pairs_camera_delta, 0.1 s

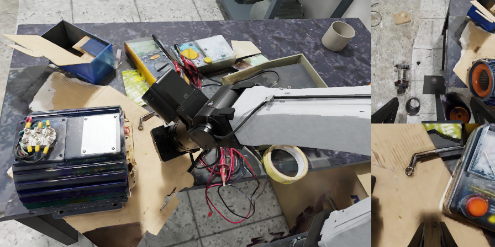R -38 42 578, -34 19 92, 87 -30 39, 21. L -415 -20 246, -23 6 97, 96 -15 24, 95. Camera 555, 13 -52 -85

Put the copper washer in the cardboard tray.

R: position x=-6 y=-14 z=-17 rotation rx=+10.3 ry=-12.0 rz=+1.2 grip=+1 | L: position x=+0 y=+0 z=+0 rotation rx=+0.0 ry=+0.0 rz=+0.0
